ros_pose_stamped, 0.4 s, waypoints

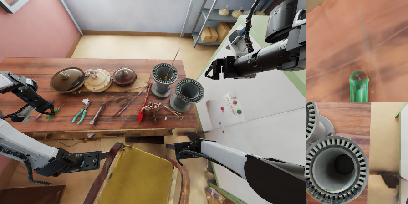R 279 -353 316, 46 1 -89, 0 -100 -2, 93. L 278 526 18, -32 3 -95, 51 85 -14, 12. Camera 53 -57 588, 41 -8 -91, -9 -99 5
right_pose: {position: {x: 0.2789, y: -0.3530, z: 0.3156}, orientation: {x: -0.971, y: 0.001, z: -0.239, w: 0.007}}
right_gripper: {position: 0.0932}
left_pose: {position: {x: 0.2778, y: 0.5262, z: 0.0180}, orientation: {x: -0.275, y: -0.948, z: 0.030, w: 0.159}}
left_gripper: {position: 0.0121}

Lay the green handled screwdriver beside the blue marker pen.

right_pose: {position: {x: 0.2789, y: -0.3529, z: 0.3156}, orientation: {x: -0.971, y: 0.001, z: -0.239, w: 0.008}}
left_pose: {position: {x: 0.2772, y: 0.5272, z: 0.0208}, orientation: {x: -0.275, y: -0.948, z: 0.026, w: 0.157}}
left_gripper: {position: 0.0000}
